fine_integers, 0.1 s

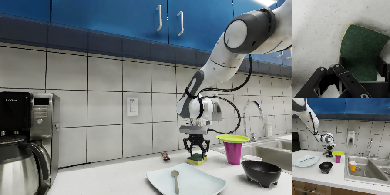R 681 -83 155, -1 -1 -100, 77 64 -1, 57. Camera 14 457 417, 93 -35 8, -35 -94 -2
68067,-8297,15478,-13324,-28414,144,5682

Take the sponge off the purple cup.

67869,-8322,15382,-13186,-28473,31,1823
